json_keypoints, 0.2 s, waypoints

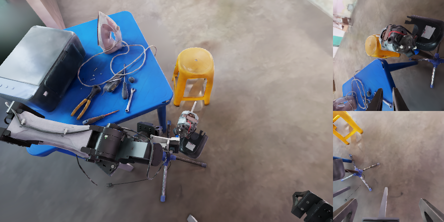R 271 -358 299, 46 0 -89, -1 -100 0, 92. L 213 113 212, 73 -7 -68, -64 -41 -64, 16. Camera 88 -12 803, 32 23 -92, 60 -80 0
{"right": {"points": [216.6, -357.6, 406.2, 271.6, -301.8, 299.4, 270.8, -413.8, 299.2]}, "left": {"points": [126.0, 121.4, 294.2, 201.9, 106.0, 200.8, 224.8, 120.8, 223.7]}}

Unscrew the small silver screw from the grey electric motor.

{"left": {"points": [123.4, 80.6, 273.4, 208.6, 75.2, 187.4, 229.1, 84.0, 214.1]}}
